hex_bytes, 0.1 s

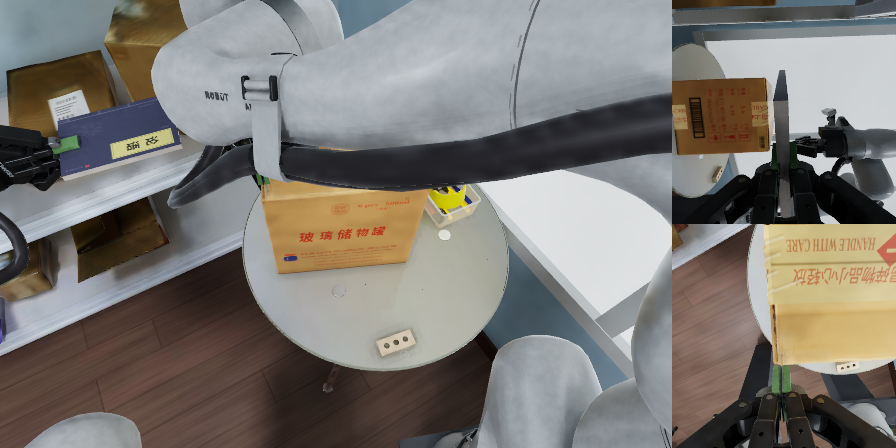R -106 516 427, 0 100 1, 99 0 11, 4. L -419 520 483, 93 0 38, 0 -100 0, 12. Camera 838, 1 84 55, 100 -1 0

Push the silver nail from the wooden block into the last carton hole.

7FE80281C800800800FEC800800800800800800FFD
